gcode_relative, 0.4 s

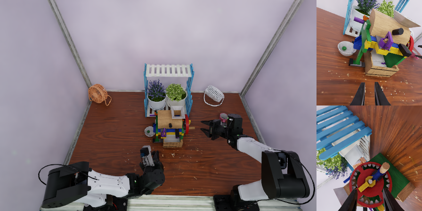R 364 -195 118, 61 64 -47, -61 0 -79, 40. L 202 72 119, 94 -22 -27, -11 -92 38, 15. Camera -115 58 882, 64 0 -77, 0 -100 0

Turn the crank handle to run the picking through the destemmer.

T1 G91 G1 X-5.7 Y-6.2 Z7.7 A0.0 B0.3 C0.1 S41.1
T2 G91 G1 X0.0 Y0.0 Z0.0 A0.0 B0.0 C0.0 S14.7
